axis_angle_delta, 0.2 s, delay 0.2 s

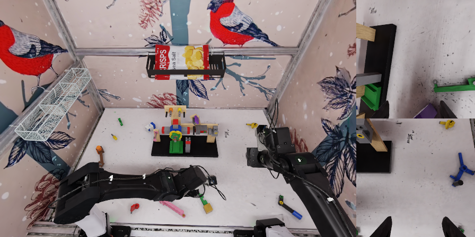R 249 -287 214, 60 0 -80, -1 -100 0, 59. L 211 -50 87, 58 -36 -73, -81 -17 -56, 59. Camera -120 -6 802, 70 4 -72, 3 -100 -2

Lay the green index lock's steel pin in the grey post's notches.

right position: 0.0 0.0 0.0; rotation: -0.40 0.77 0.50 0.1; gripper: 6.0
left position: -3.9 -3.4 -0.7; rotation: 0.74 0.12 -0.67 32.9; gripper: 5.5
